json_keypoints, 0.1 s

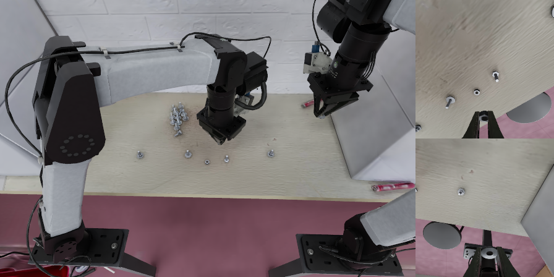R 262 -249 193, -2 -1 -100, 23 -97 0, 19. L 248 -20 97, 1 -2 -100, -65 -76 0, 11. Camera -83 -5 556, 59 3 -81, 3 -100 -2
{"right": {"points": [264.0, -248.4, 312.9, 257.7, -230.7, 192.9, 266.6, -268.2, 193.0]}, "left": {"points": [245.8, -17.6, 216.8, 237.4, -31.6, 96.9, 257.6, -8.0, 96.8]}}

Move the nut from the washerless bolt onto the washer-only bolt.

{"right": {"points": [264.1, -248.3, 312.9, 258.2, -232.9, 192.9, 266.1, -265.9, 193.0]}, "left": {"points": [248.6, 20.1, 232.4, 244.2, 10.1, 112.1, 262.2, 30.0, 112.8]}}
